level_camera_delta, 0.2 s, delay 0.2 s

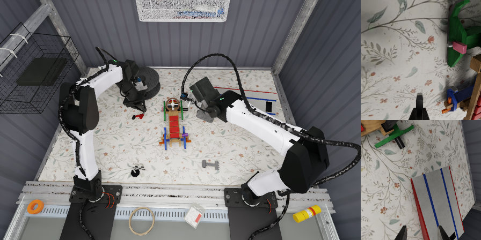R 101 635 498, 2 76 65, 40 -60 69, 32. L -179 731 560, 36 93 -11, 93 -37 -9, 6. Camera 818, -1 83 56, 100 1 0

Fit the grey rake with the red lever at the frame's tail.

R454488497512472471501 L527471474480473487494
